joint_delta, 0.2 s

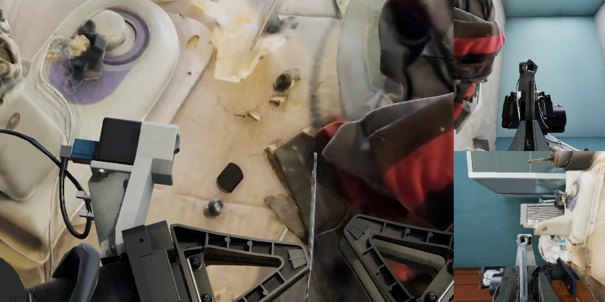R joints 22 83 22 59 -52 90, 263 -60 195, 27 96 -2, -1 -1 -100, 24. L joints -59 84 24 60 -8 -90, 232 -24 201, 64 -77 0, 0 -1 100, 9. Camera 62 -56 808, 34 14 -93, 39 -92 0

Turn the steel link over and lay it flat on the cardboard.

R500500500500500500499 L499515502498489499496
